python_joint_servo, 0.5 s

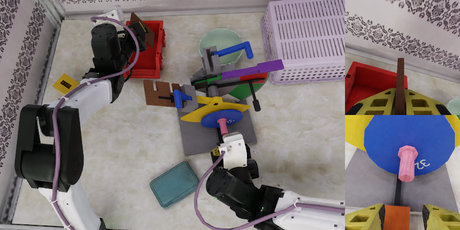R joints 68 97 37 17 45 31, 250 -11 74, 85 21 -48, 26 -96 5, 37. L joints -5 113 69 26 6 -26, 568 241 165, 94 -17 -31, -3 -91 42, 5. Camera -2 15 853, 40 14 -91, 6 -99 -13
right.servo_j([1.180, 1.686, 0.646, 0.291, 0.788, 0.534])
right.gripper.move(0.037)
left.servo_j([-0.092, 1.970, 1.212, 0.455, 0.101, -0.446])
left.gripper.move(0.005)

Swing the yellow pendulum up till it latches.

right.servo_j([1.088, 1.756, 0.731, 0.376, 0.714, 0.437])
right.gripper.move(0.038)
left.servo_j([-0.088, 2.082, 1.145, 0.656, 0.094, -0.446])
left.gripper.move(0.000)
